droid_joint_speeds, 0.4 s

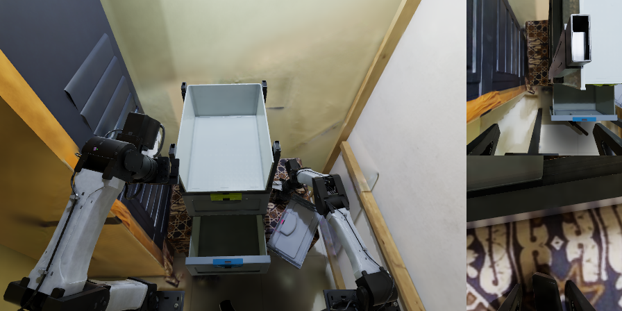R joints 10 182 136 -35 -28 -70, 509 -146 14, 5 49 -87, 99 -13 -2, 47. L joints -15 78 98 -84 -8 -14, 277 267 558, 45 2 -89, 1 -100 -2, 95. Camera -94 55 1103, 62 1 -78, 0 -100 -1

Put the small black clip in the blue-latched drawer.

[0.00, 0.01, 0.03, -0.03, 0.00, 0.00, 0.98, 0.00, 0.00, 0.00, 0.00, 0.00, 0.00, 0.00]
